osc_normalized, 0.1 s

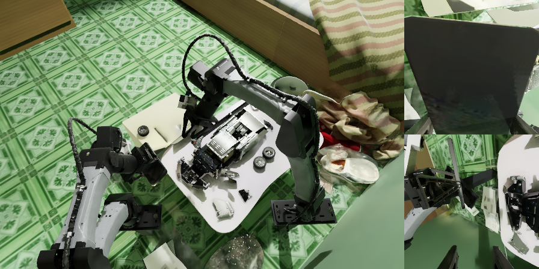R 209 81 471, -45 55 -70, 29 -65 -70, 37. L 147 226 379, 29 -45 -84, 47 -70 54, 77. Camera -181 34 1121, 52 1 -86, -3 -100 -3

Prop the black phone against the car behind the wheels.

[0.000, 0.000, 0.000, 0.000, 0.000, 0.000, 0.21, -0.039, -0.123, 0.047, -0.034, -0.045, -0.067, 0.23]
